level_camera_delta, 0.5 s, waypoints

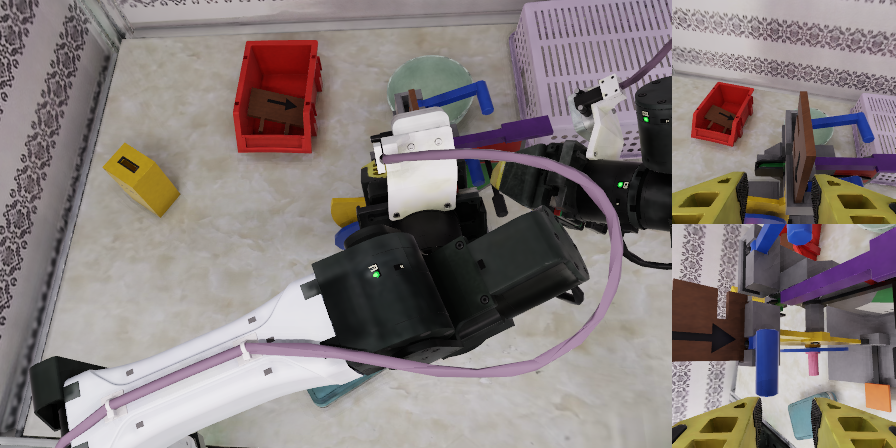R 104 577 296, -73 53 43, 61 79 8, 25. L 3 500 280, -11 36 93, 99 -3 13, 32. Camera 853, -12 91 41, 99 13 0

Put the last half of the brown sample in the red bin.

R535480473498497500501 L521511508501496505500
